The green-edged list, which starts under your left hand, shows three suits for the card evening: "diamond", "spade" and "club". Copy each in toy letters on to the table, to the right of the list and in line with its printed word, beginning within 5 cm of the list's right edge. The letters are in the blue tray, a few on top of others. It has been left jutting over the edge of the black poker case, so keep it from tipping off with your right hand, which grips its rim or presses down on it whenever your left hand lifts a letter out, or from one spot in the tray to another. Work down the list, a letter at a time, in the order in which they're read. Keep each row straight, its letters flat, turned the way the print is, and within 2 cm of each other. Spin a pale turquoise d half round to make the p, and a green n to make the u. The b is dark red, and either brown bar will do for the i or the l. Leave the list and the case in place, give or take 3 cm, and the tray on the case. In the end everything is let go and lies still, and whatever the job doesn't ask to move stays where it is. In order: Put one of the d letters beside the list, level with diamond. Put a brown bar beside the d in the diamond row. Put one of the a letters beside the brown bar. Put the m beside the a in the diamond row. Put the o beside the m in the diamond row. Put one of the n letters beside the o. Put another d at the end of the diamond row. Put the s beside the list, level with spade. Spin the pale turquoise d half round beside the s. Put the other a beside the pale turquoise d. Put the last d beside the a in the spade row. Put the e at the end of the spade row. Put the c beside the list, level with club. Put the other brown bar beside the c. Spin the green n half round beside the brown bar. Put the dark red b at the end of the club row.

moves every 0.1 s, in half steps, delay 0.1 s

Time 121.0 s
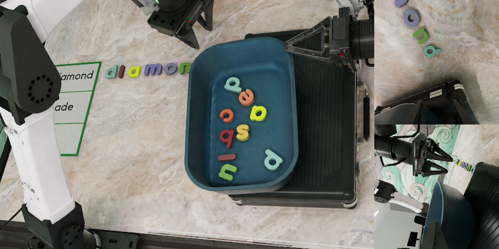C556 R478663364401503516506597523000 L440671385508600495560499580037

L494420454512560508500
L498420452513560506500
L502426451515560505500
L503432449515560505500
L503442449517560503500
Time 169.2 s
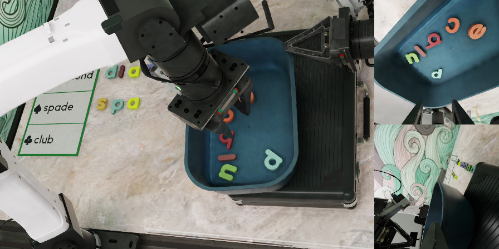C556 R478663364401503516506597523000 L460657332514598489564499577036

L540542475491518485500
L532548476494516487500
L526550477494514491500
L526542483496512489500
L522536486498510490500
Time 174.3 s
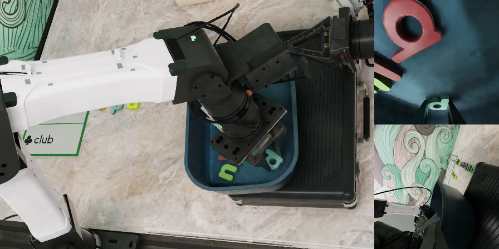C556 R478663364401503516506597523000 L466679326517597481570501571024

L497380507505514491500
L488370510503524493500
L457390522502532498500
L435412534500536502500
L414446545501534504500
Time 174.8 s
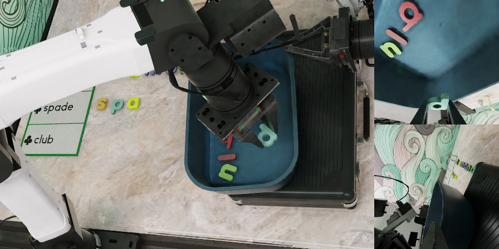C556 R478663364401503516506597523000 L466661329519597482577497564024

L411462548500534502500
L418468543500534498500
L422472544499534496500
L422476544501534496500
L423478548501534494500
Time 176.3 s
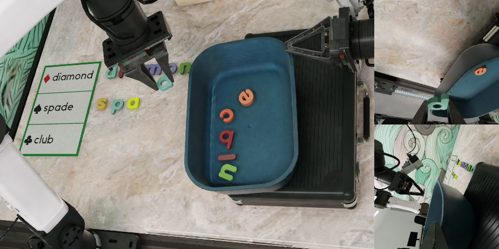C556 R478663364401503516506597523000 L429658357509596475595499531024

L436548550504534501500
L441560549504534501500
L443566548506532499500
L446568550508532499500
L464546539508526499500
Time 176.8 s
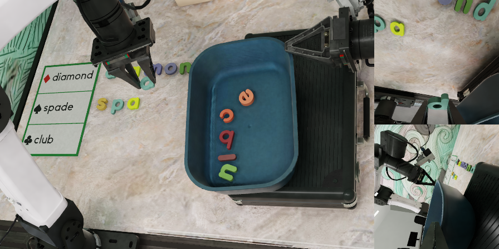C556 R478663364401503516506597523000 L417668365504596472599501516024

L466548540510524498500
L466556540508526499500
L460566539506526499500
L465554534506520499500
L475546529508520499500
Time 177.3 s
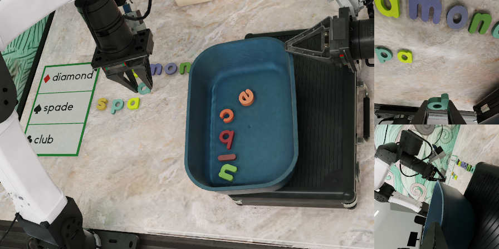C556 R478663364401503516506597523000 L410679370501596473600500504024

L482540525510522498500
L484542523508520499500
L483540521506518499500
L483532519506514499500
L487526518506512499500
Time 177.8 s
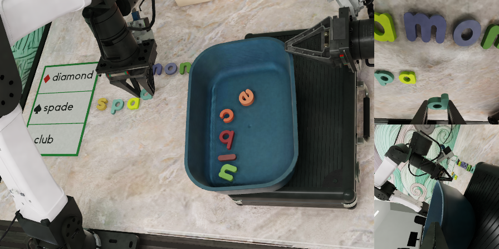C556 R478663364401503516506597523000 L408687372499597474600500493024

L488522514504510501500
L490522512504510501500
L492522510504508501500
L491522508504508499500
L493516509502506500500
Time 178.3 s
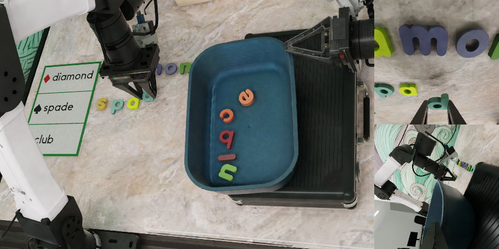C556 R478663364401503516506597523000 L407691373497597476599500489024

L493512507502506500500
L493506507
L493502507
L493502507
L493502507
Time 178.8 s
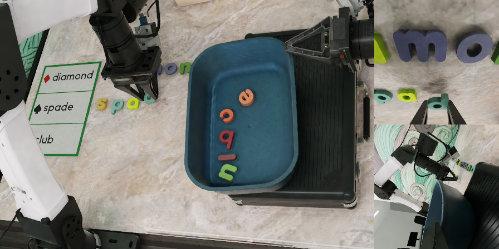C556 R478663364401503516506597523000 L407693373497597476599500487024

L493502505
L494502503
L496502503
hold
hold
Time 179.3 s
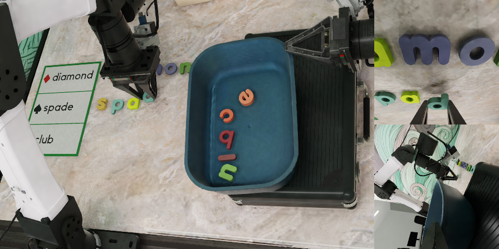C556 R478663364401503516506597523000 L406693374497597477599500486024

hold
L499504496498498500500
L499510492496498503500
L499512492494498503500
L501512492494498503500
L501510494
L501504496
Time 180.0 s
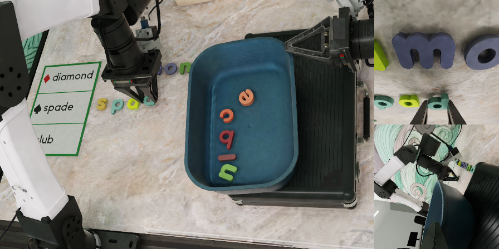C556 R478663364401503516506597523000 L406695373496597474599500486024

hold
hold
hold
hold
L502500498498498500508
L502500498498498500508
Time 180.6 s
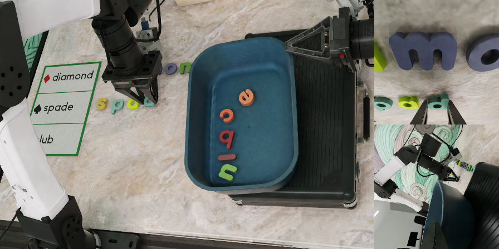C556 R478663364401503516506597523000 L406695373496597474599501486025

L502500498498498500506
hold
L503480506506498497500
L504460513513500496500
L512434510513500496500
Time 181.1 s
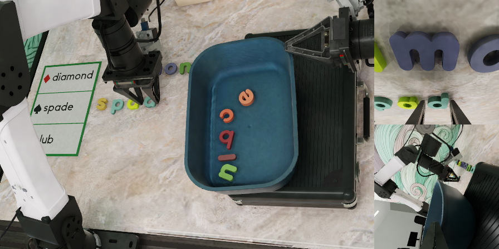C556 R478663364401503516506597523000 L406696373496596474599501487031

L517408507513500496500
L533382500517500495500
L549368491519500495500
L567364476523500494511
L574364471523498494511
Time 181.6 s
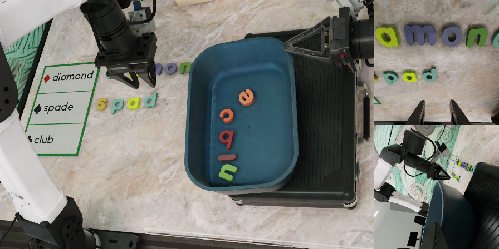C556 R478663364401503516506597523000 L411680373498598483599500487034

L583376463525496494506
L589386462526494496500
L585412463524494496495
L580432468524492496495
L572446473521490494500
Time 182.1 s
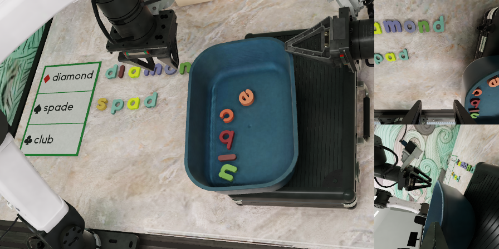C556 R478663364401503516506597523000 L430661366500600496599500484039

L575458477523490494500
L582464480525492492500
L584472481527494491500
L587486485529492491500
L590496491531492489500
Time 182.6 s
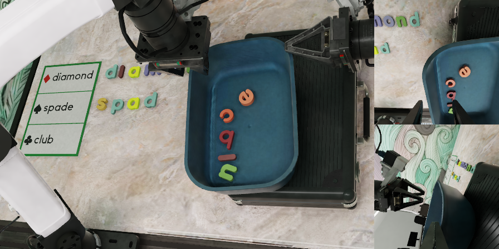C556 R478663364401503516506597523000 L444657358500600506599501484037

L573502500527492491500
L562524506527492489500
L550540510527492489500
L538540510523494492500
L533536513521496490500
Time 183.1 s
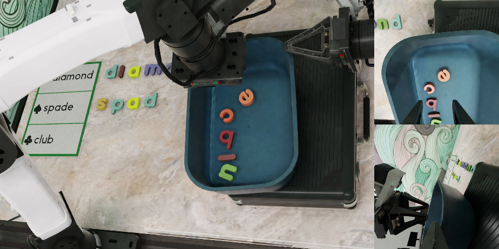C556 R478663364401503516506597523000 L455663354501598517599502486037

L528528520518498489500
L521532519515498491500
L521524515513500492500
L521518515512500490500
L518516511511502492500
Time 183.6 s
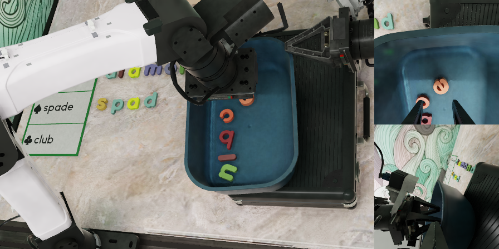C556 R478663364401503516506597523000 L456671355502597522599501488037

L516514511509502494500
L518510511509502494500
L516512509509502494500
L514514508507502495500
L512508508507502495500
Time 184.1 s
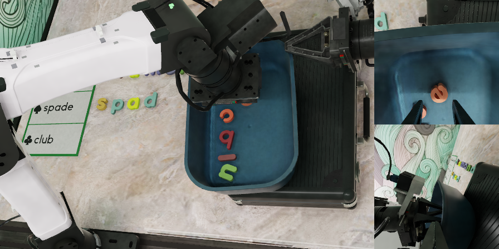C556 R478663364401503516506597523000 L457675355503597524599500488037

L514502508507502495500
L514498508507502495500
L512496508508502497500
L511496506506502497500
L509496507506502497500
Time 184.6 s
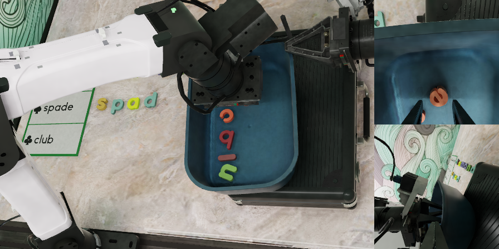C556 R478663364401503516506597523000 L457676355504597524599499488037

L509496507
L507498505
L505498503
hold
hold
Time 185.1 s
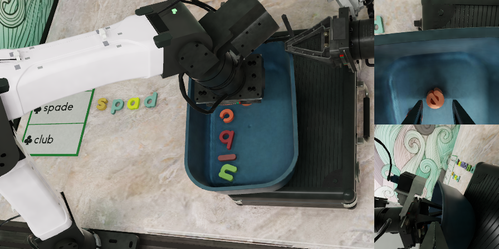C556 R478663364401503516506597523000 L459676356505596527599498488037

hold
L498508498499510506500
L496514501500520510500
L496518499498518511500
L496518499497512509500
L496514499497506507500
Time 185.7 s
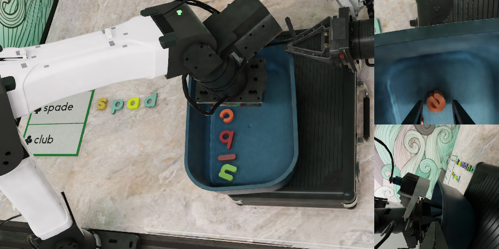C556 R478663364401503516506597523000 L458678356503597526598502482037

L498510498499504504500
L498506500
hold
L498504500
L498504500
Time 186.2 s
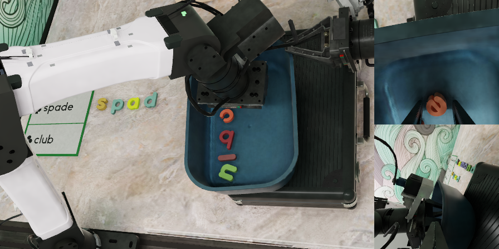C556 R478663364401503516506597523000 L458679356502597525598503480037

L498504500
hold
L498504498
L498504498
L498504498
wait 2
L498504498
L498504498498500500483
L498504498498500502483
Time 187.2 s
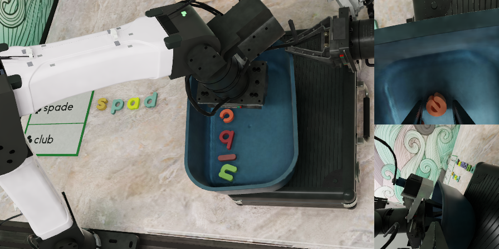C556 R478663364401503516506597523000 L458679356502597526598503479034

L496502499498500502491
L493502497
L496484499502500498500
L498464500503500493500
L498444500505500491507
L498424500505500491500
L500404502505512491500
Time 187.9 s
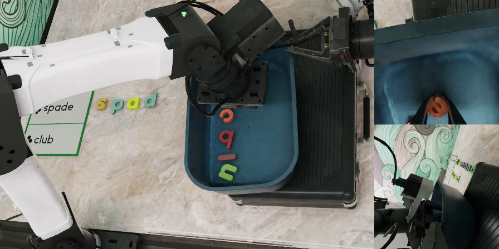C556 R478663364401503516506597523000 L458679355501597525598504479024

L509388507506522487500
L508384509506536487500
L499388506502546487500
L485396509500552490500
L477402510500556490500
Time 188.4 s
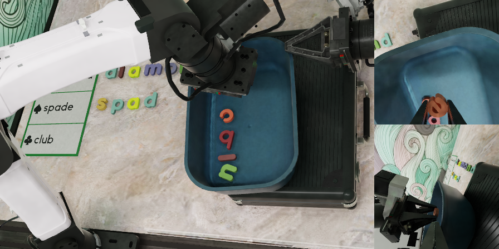C556 R478663364401503516506597523000 L457666356505597525593505463024

L468414512500558490500
L462422513500560488500
L458436515502562487500
L456446516502564487500
L454460514502566487500
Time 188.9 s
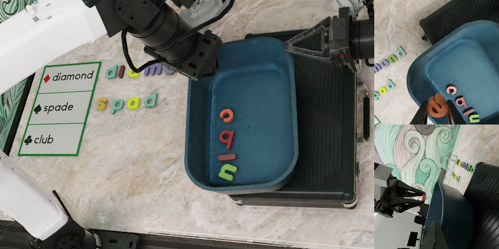C556 R478663364401503516506597523000 L447658360510598519577504436024

L453466512500566488500
L455468512502566487500
L457464511504568485500
L459466511504568485500
L457468511505568485500
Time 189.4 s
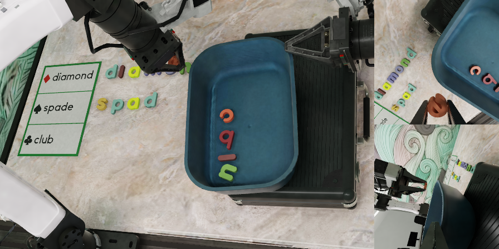C556 R478663364401503516506597523000 L434658364515598510551502414024

L459476511505568485500
L461482511505568485500
L467492510505568485500
L471504509505568485500
L479520506504568487500
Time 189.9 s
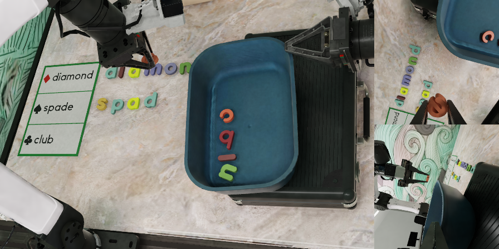C556 R478663364401503516506597523000 L422659368518598503517500402024

L485532507502566487500
L493536507504566485500
L500536512505564485500
L504538511509564482500
L508538513509562482500
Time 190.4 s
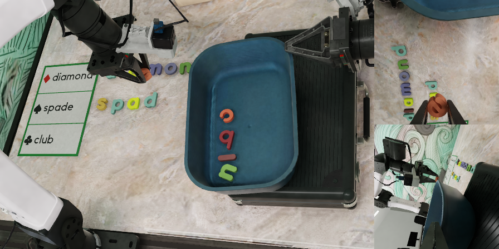C556 R478663364401503516506597523000 L415669368517598492480495402024

L510540512509560482500
L511540516509560482500
L513542516509558482500
L511542514507554483500
L513524514507540484500
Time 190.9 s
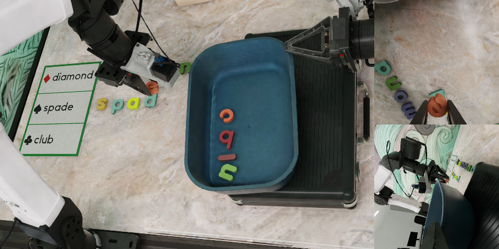C556 R478663364401503516506597523000 L413682368515598485446495416024

L515518514507528484500
L515512514508518486500
L512516510506512487500
L512514508504508489500
L512508510504504489500
